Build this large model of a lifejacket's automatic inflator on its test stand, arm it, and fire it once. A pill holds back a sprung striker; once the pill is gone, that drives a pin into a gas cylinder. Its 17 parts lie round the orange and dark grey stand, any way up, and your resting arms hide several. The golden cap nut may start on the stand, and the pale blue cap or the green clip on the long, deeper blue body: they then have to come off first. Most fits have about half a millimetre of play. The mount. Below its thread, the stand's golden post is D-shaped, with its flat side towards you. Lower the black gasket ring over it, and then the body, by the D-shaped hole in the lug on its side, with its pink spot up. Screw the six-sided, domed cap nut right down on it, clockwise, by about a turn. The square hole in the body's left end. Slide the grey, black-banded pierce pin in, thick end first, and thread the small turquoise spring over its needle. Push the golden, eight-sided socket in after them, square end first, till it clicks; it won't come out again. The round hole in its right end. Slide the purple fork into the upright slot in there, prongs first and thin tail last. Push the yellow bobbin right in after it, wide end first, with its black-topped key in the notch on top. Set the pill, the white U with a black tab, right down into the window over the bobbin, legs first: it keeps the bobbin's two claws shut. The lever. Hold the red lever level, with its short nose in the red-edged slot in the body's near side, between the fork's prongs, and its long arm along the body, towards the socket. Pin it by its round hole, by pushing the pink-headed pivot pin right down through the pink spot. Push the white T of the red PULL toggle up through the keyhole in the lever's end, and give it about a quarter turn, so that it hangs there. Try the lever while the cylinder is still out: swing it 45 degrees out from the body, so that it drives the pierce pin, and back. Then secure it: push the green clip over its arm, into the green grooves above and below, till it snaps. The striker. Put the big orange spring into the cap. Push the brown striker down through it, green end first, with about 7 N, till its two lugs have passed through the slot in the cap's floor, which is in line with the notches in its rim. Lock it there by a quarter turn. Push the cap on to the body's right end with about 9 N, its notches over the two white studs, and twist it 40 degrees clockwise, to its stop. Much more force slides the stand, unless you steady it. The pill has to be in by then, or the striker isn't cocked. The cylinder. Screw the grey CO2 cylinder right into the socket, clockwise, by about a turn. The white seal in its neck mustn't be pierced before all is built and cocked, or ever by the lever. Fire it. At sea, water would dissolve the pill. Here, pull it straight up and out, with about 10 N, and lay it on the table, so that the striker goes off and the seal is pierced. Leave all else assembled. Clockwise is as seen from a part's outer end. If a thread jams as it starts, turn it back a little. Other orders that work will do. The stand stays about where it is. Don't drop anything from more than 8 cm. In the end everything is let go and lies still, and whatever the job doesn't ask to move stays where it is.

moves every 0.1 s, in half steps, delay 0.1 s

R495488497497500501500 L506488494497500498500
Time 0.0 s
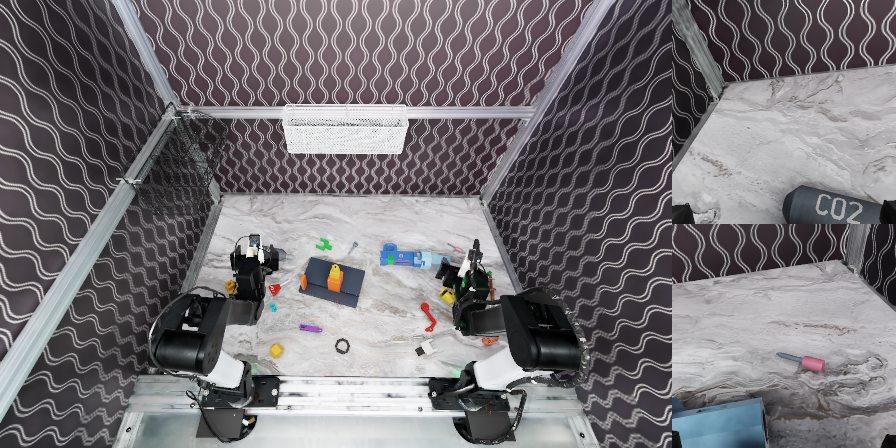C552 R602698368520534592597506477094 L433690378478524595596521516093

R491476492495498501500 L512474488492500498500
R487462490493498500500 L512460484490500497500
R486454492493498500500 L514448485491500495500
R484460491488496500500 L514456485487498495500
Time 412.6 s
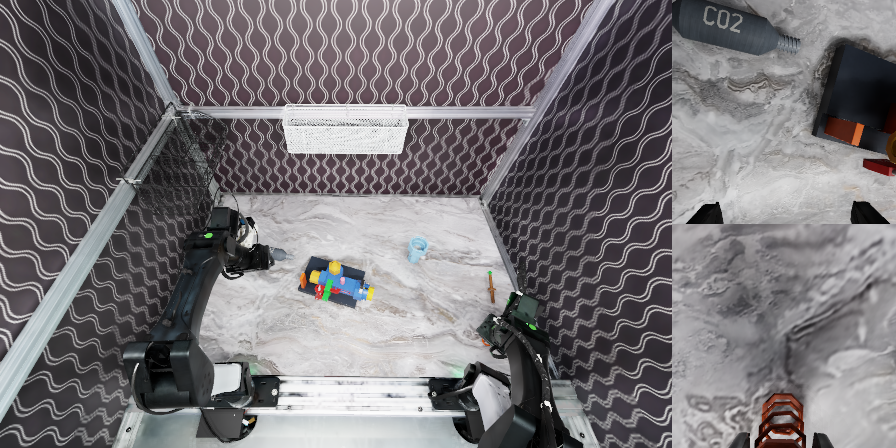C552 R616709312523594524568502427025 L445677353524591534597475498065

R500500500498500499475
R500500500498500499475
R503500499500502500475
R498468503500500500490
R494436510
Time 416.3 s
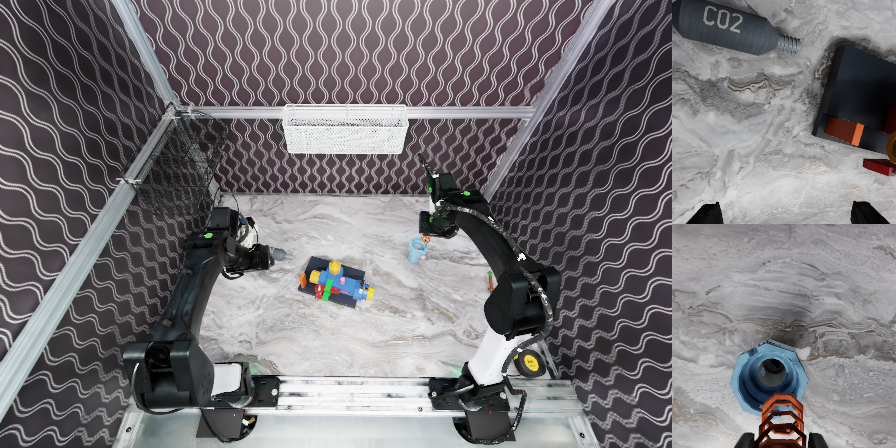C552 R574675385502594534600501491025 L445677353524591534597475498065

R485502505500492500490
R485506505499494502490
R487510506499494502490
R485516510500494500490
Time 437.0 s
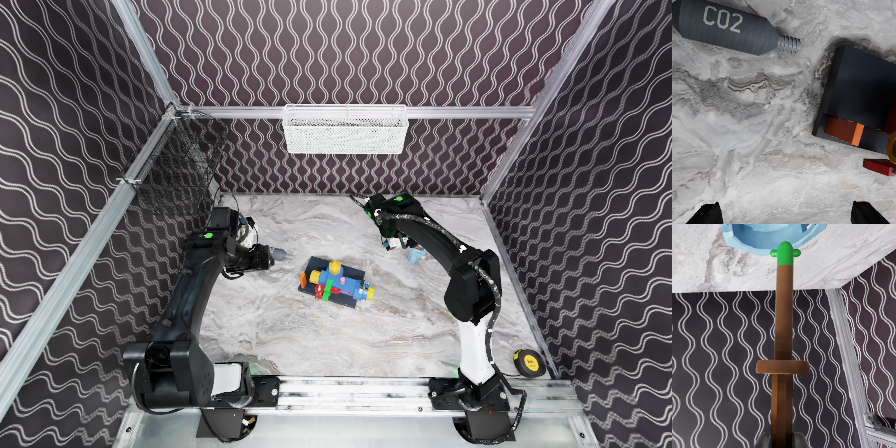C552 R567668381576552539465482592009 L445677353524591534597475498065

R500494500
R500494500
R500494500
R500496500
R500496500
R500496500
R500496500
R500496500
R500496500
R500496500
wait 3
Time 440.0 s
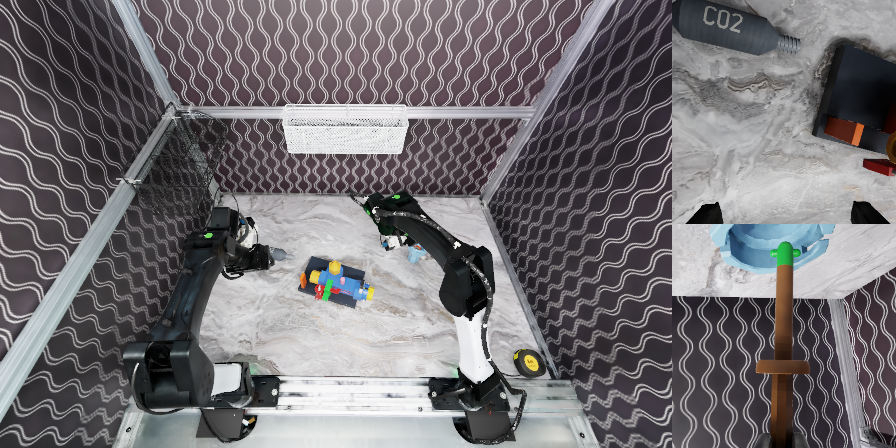C552 R567671384576554536465488593009 L445677353524591534597475498065

R504540505483502497491
R502534504486502496491
R503530502488502497491
R502530501488502497491
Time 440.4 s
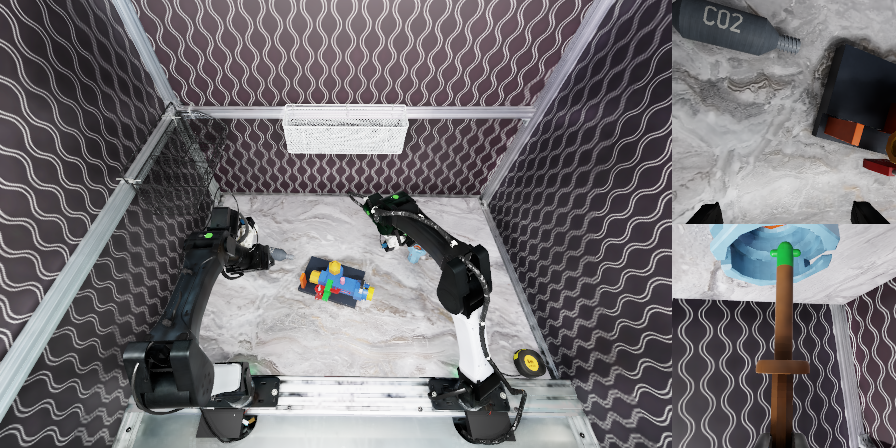C552 R567673384576554535465490593009 L445677353524591534597475498065

R503530499488502497491
R503530499488502497491
R503526499490502497491
R503516499494500499491
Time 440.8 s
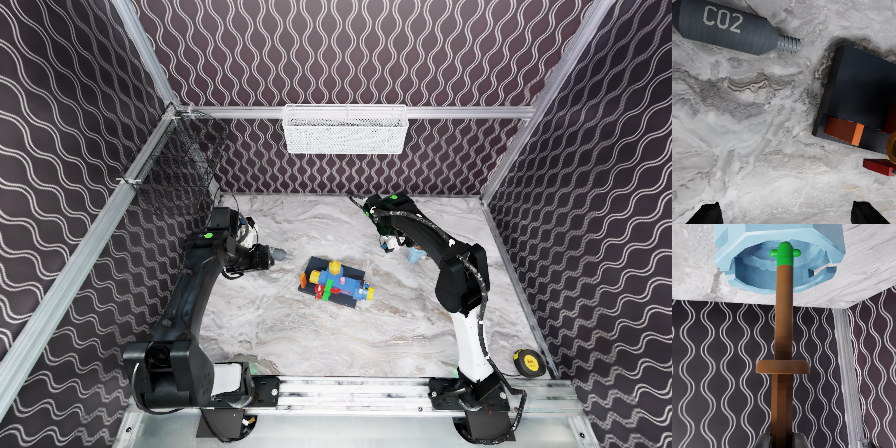C552 R567676384577555532465494594009 L445677353524591534597475498065

R503506499
hold
hold
hold
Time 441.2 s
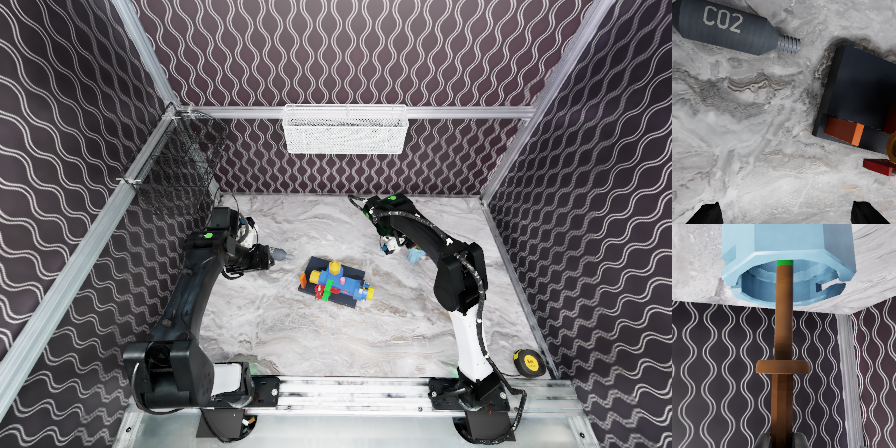C552 R567677384577555531465496594009 L445677353524591534597475498065

hold
R499504502500500500491
R498508503497500501491
R499512506495502501491
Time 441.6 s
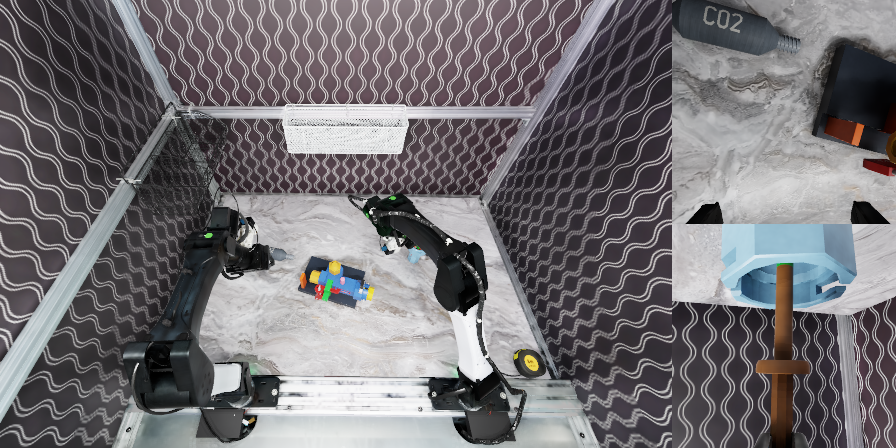C552 R567678384577555531465496594009 L445677353524591534597475498065

R499512506
R499518506494500499491
R498520503492500498491
R498520503492500498491
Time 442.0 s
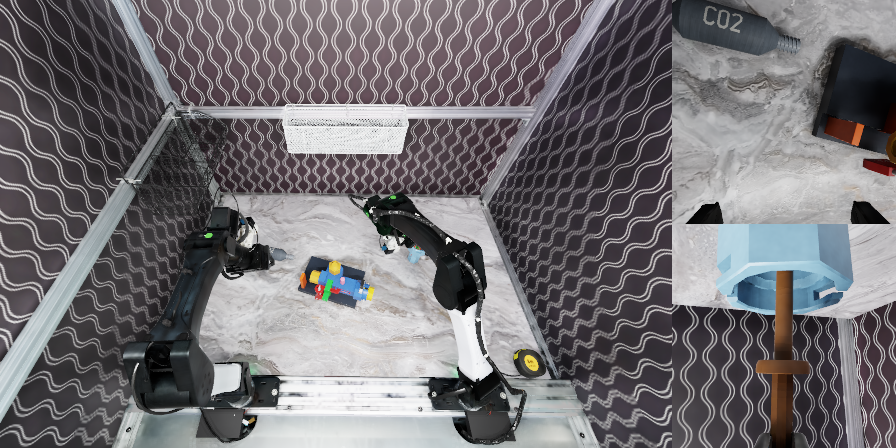C552 R567679385577556530466497594009 L445677353524591534597475498065

R497524505489500498491
R497524505489500498491
R497520505489500498491
R497518505494500499491
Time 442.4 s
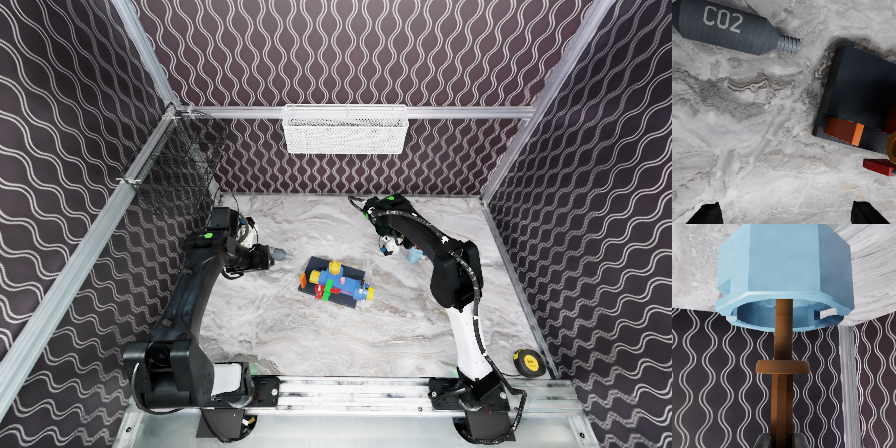C552 R567682386577557528466500594009 L445677353524591534597475498065

R497520505
R496520507500500500491
R496520507
R497524505
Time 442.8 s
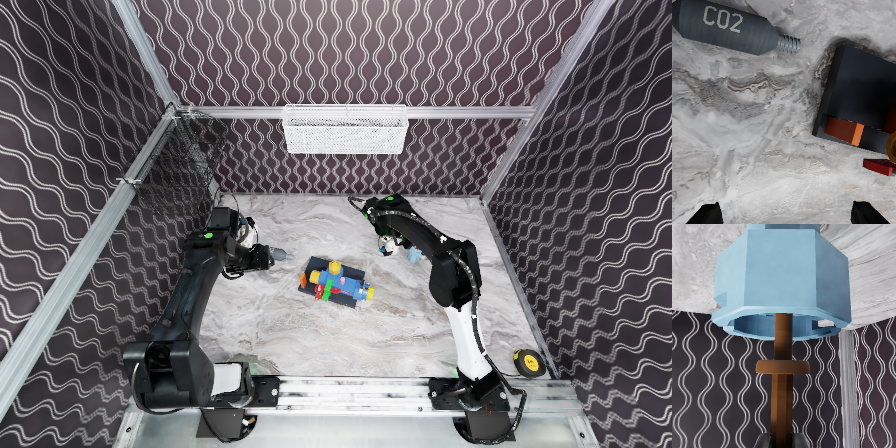C552 R567683386577557528466500594009 L445677353524591534597475498065

R500530500
R500536500497500498491
R497534501
R494526503
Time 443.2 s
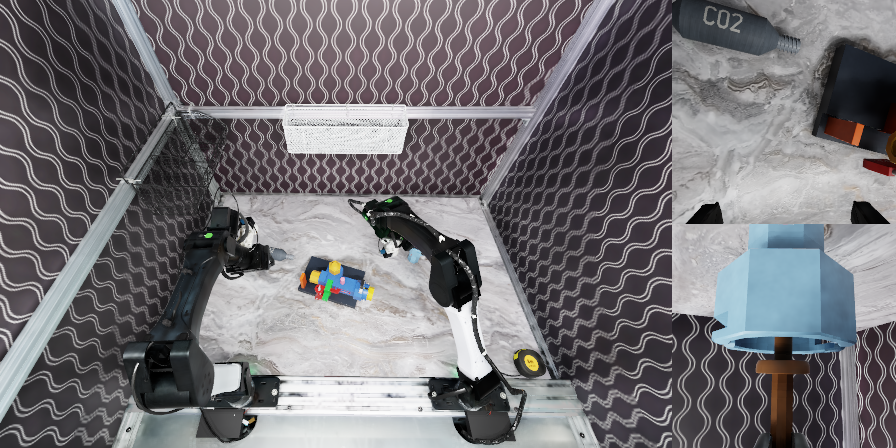C552 R567685386577557528465501594009 L445677353524591534597475498065

R494526503
R495530501
R496536500
R496538500
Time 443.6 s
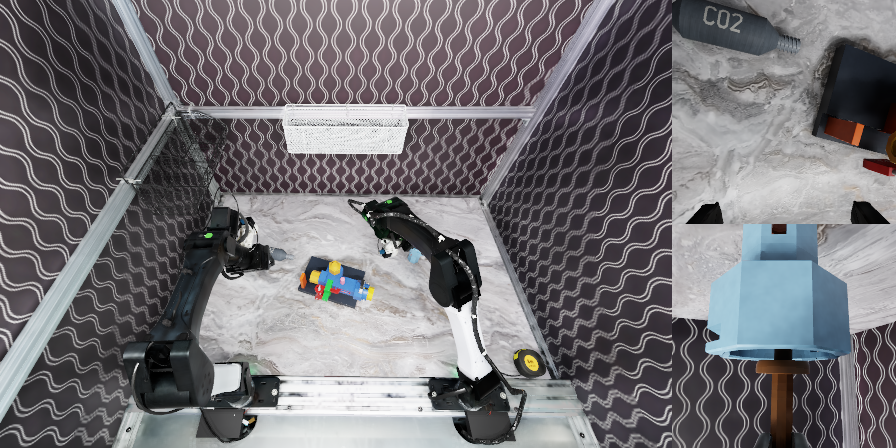C552 R567687386577557528465501594009 L445677353524591534597475498065

R495540501
R494536503
R495532501
R496528500
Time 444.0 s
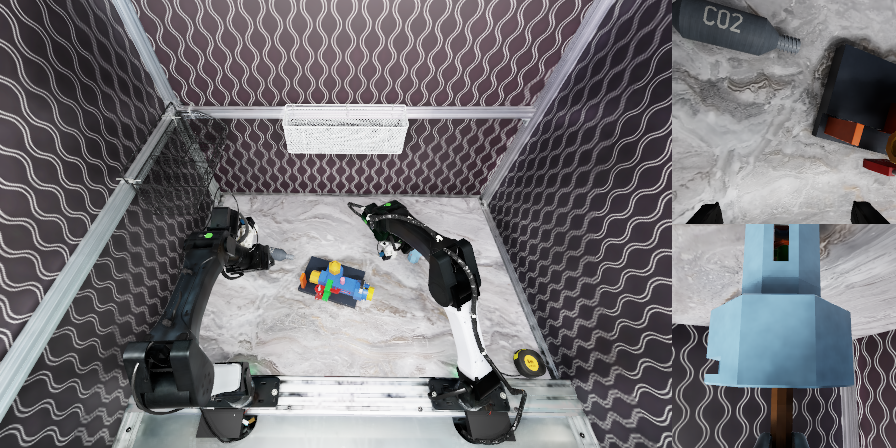C552 R567690386577557528465501594009 L445677353524591534597475498065

R496528500
R496524500
R497522498
R497518498
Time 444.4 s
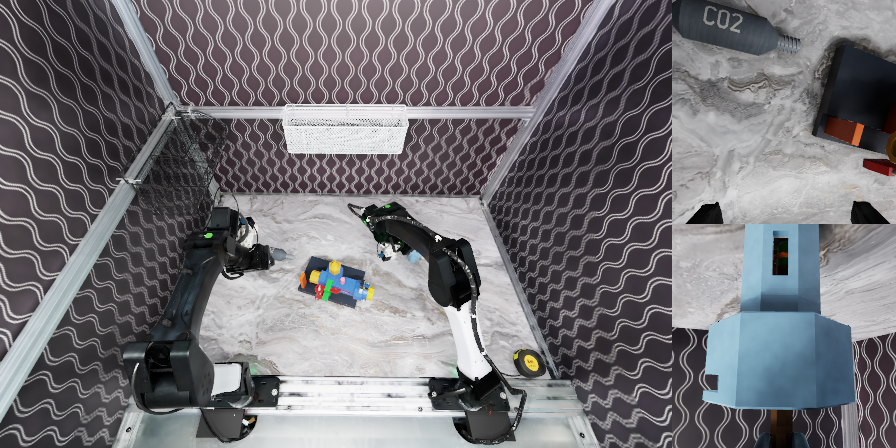C552 R567691386577557528465500594009 L445677353524591534597475498065

R497518498
R497516498
R497516498
R497514498
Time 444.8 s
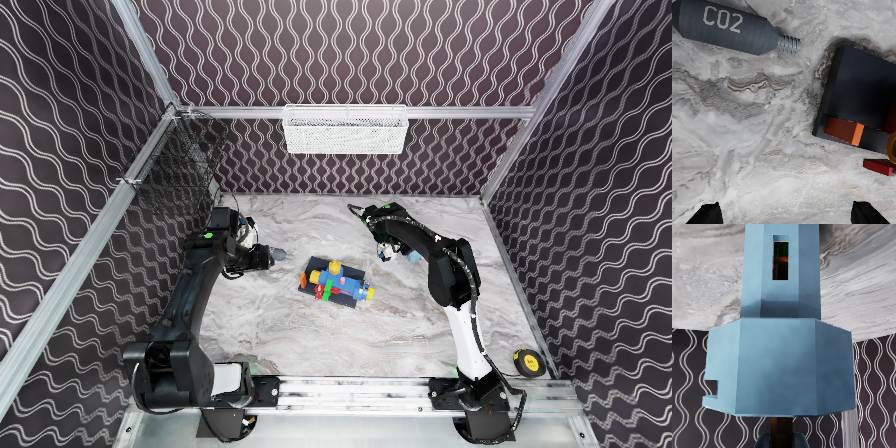C552 R567692386577557528465501594009 L445677353524591534597475498065

R498510499
R498506499
hold
hold
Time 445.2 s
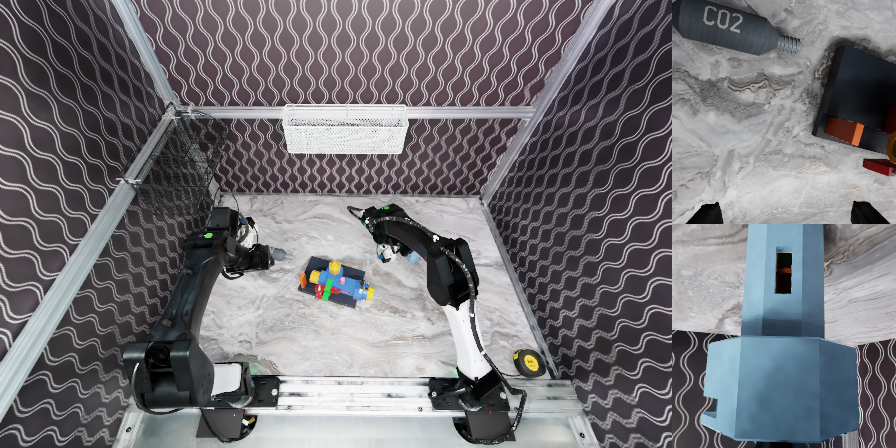C552 R567693386578557527466502594009 L445677353524591534597475498065

R500500500500498500515
R500500500500498500515
R502500501498500508513
R503496502494500518500
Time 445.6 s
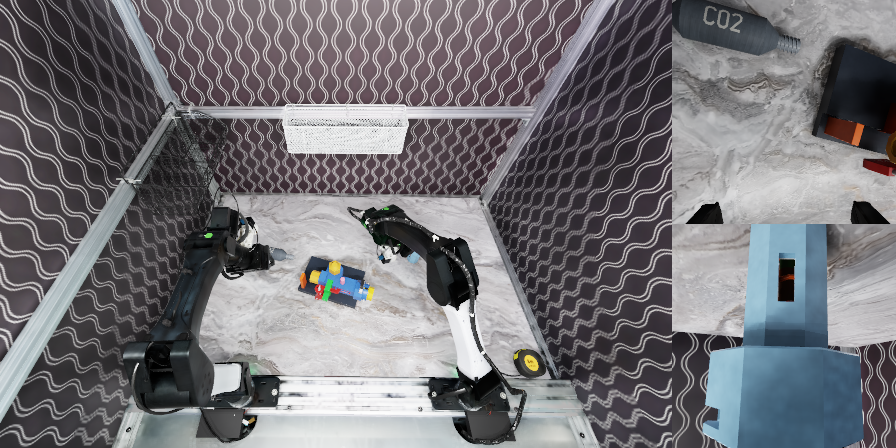C552 R567694386578557527466502594022 L445677353524591534597475498065

R502494504492498525500
R502488504490498529500
R501484503490498533500
R496482502490498536500
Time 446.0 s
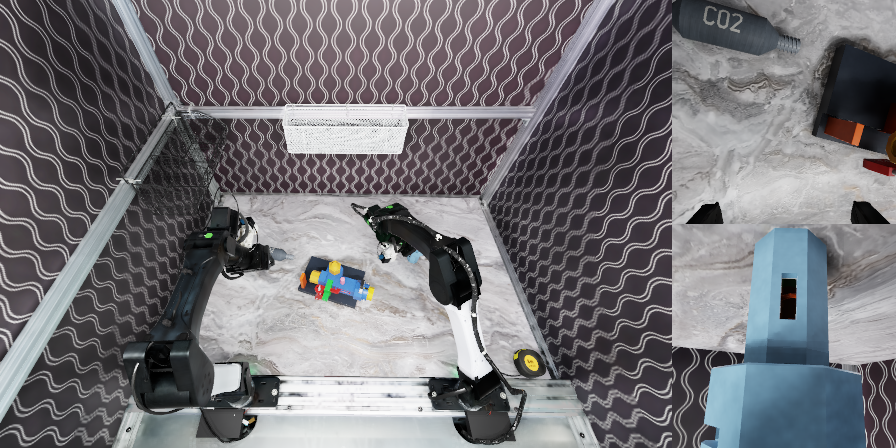C552 R568696386573565523466504594022 L445677353524591534597475498065

R491480504492496537500
R490478506494496538500
R488476505496496539500
R488474505496496539500
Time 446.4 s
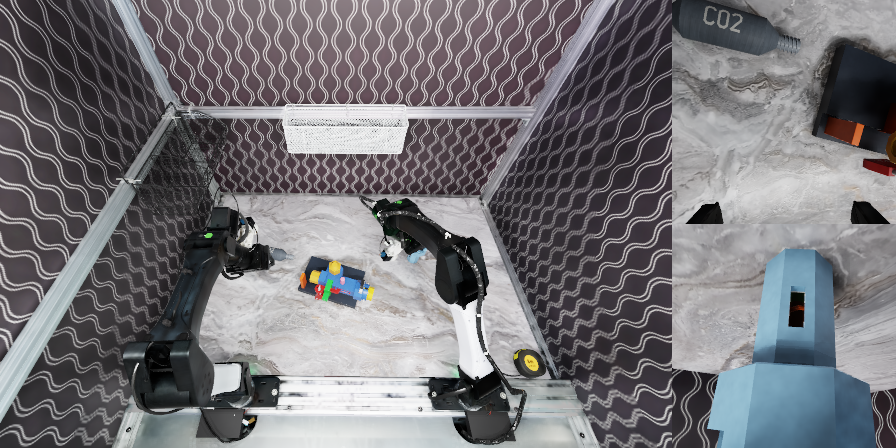C552 R569697385562577517467506594022 L445677353524591534597475498065

R487470506496496539500
R486468508496496539500
R487466506497496537500
R488466505497494537500
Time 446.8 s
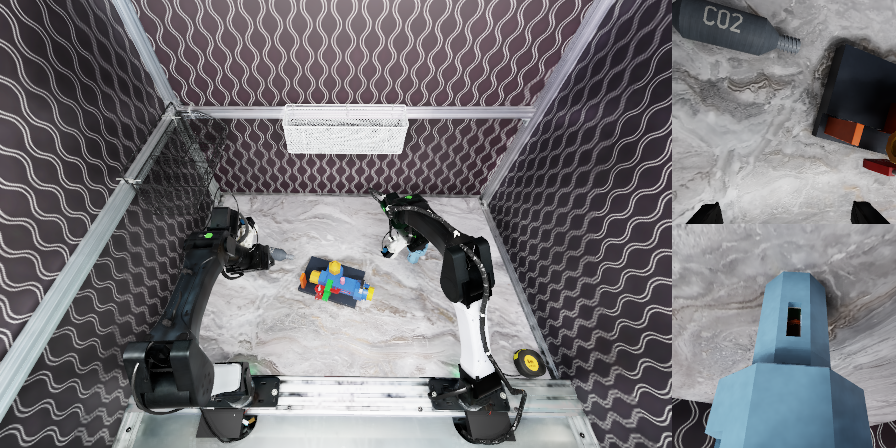C552 R568698386549587512467506594022 L445677353524591534597475498065

R489464503497494537500
R489460503497494537500
R487458502498494536500
R487458502498494536500
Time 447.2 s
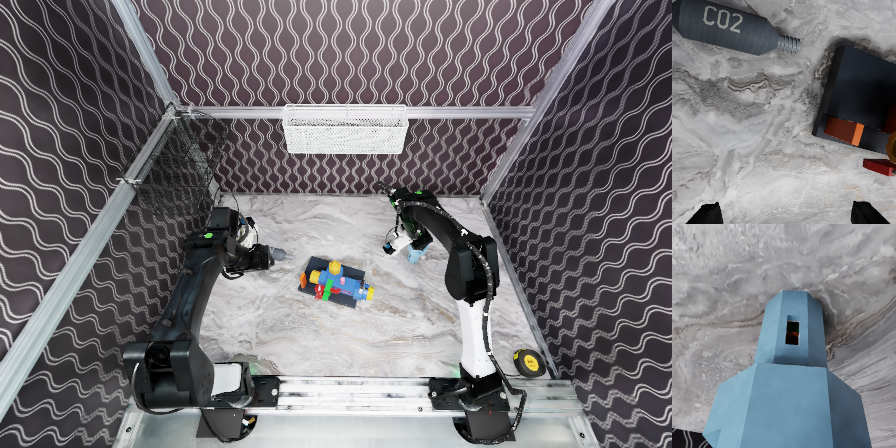C552 R569698386535593506467506594022 L445677353524591534597475498065

R487458502498494536500
R489458503498496536500
R489460503498496536500
R490466501496494535500
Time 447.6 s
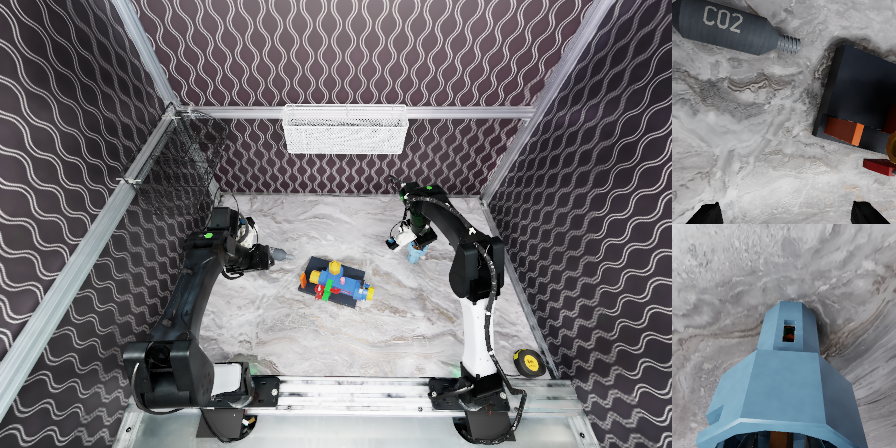C552 R569696387521598503467505594022 L445677353524591534597475498065

R489472498495494536500
R488474497493494535500
R487478499495494527500
R487482499499494518500
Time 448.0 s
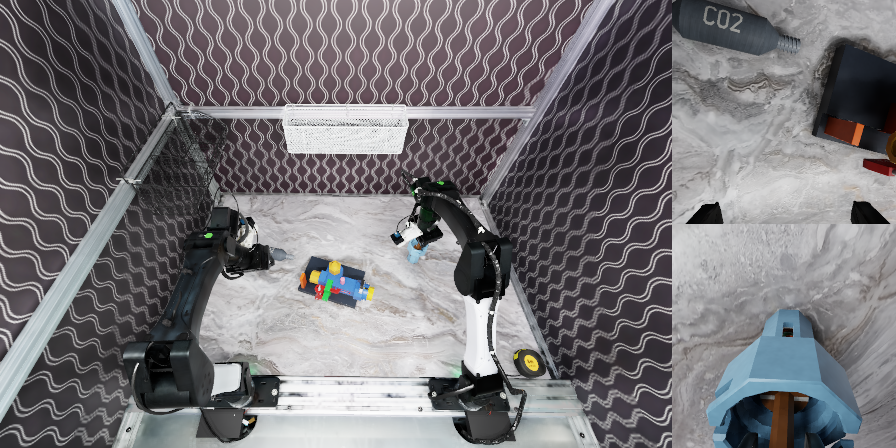C552 R569694387507600500467503594022 L445677353524591534597475498065

R487488499498494511500
R489492498499494509500
R491490499500496507500
R492490502501496505500
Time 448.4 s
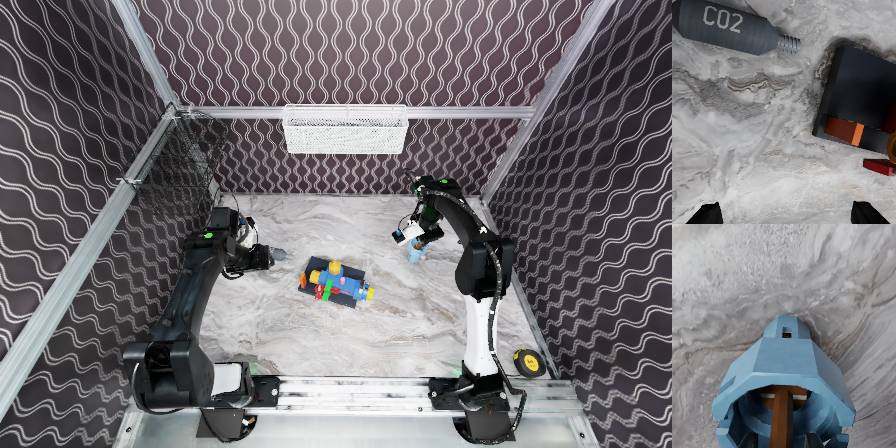C552 R568693386504600499466503594022 L445677353524591534597475498065

R495490501
R496490502
R499494502
R499496502
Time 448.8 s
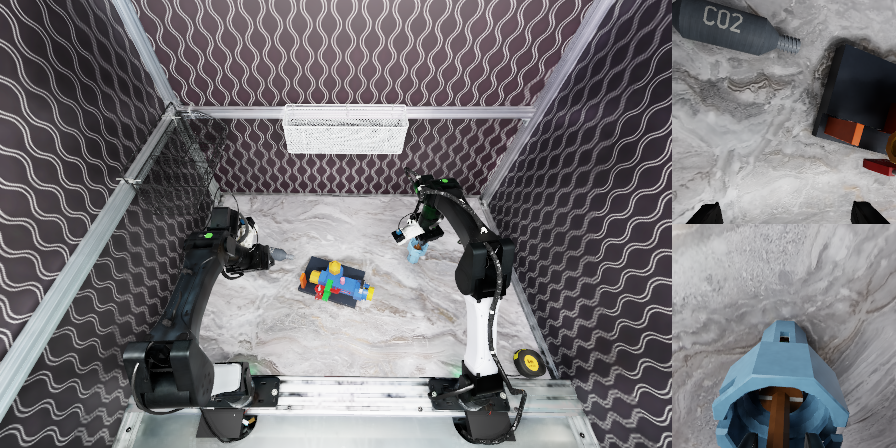C552 R568693386503600499464502593022 L445677353524591534597475498065

hold
hold
hold
hold
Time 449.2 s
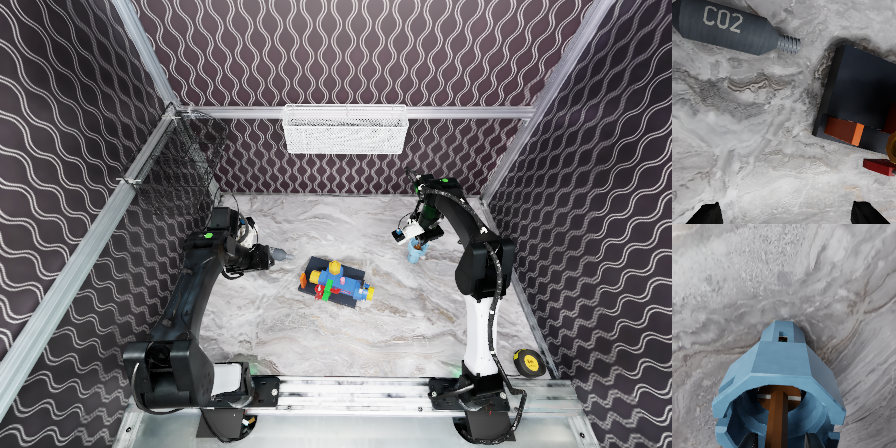C552 R568692386502600499464501593022 L445677353524591534597475498065

hold
R497502498
R491504495
R491504495
R496504495
R496504495500500500477
R498504496500500500477
R498502496500500500491
R496502495500502500491
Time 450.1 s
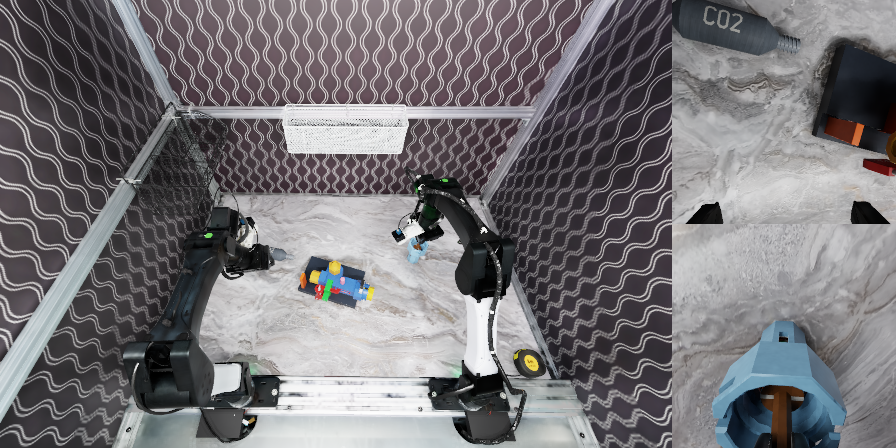C552 R568692386502600499464502593009 L445677353524591534597475498065

R498502496500502500491
R498502496
R498502496
R498502496
R498502496
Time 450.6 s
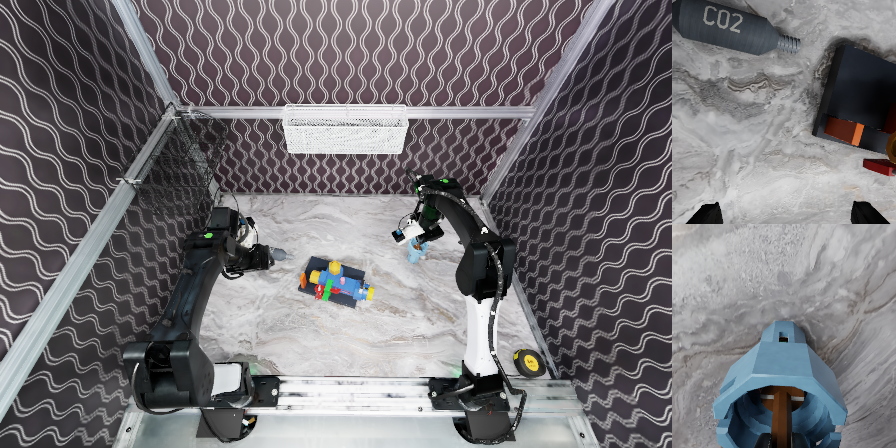C552 R568692386502600500465501594009 L445677353524591534597475498065

R497502498
R497502498
hold
hold
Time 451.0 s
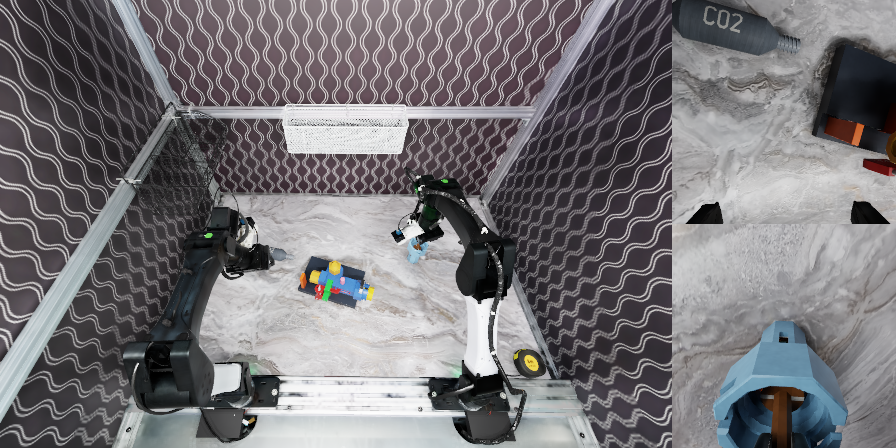C552 R568692386503600500465501594009 L445677353524591534597475498065

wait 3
R499506497499496497491
R501508498498494492491
R502516497497494494491
R505522496494496494491
R508528495493498496491
R506534494490498497491
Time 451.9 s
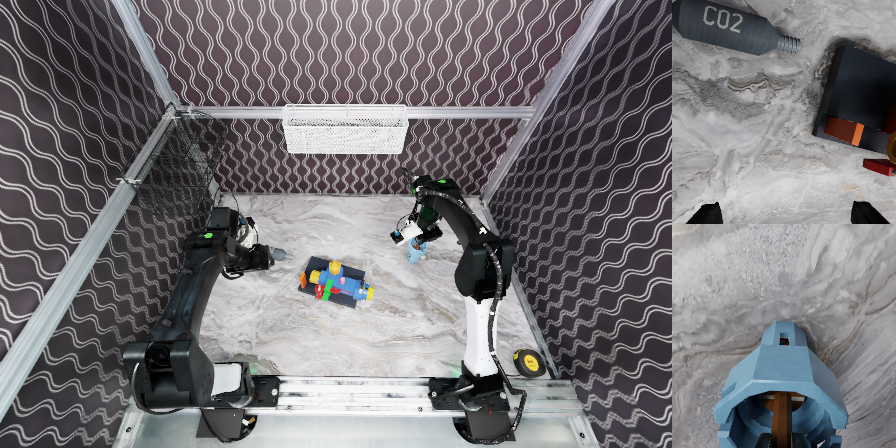C552 R567693386505600500464501593009 L445677353524591534597475498065

R507538492490498497491
R505540491489498496491
R505540491489498496491
R506540490489498496491
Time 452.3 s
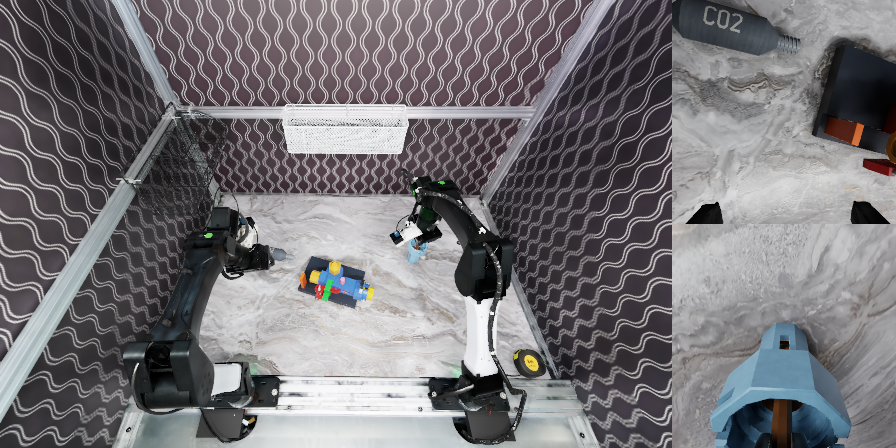C552 R567694386505600500464502593009 L445677353524591534597475498065

R506544490488498497491
R507546488486498496491
R507546488486498496491
R506548485486498496491
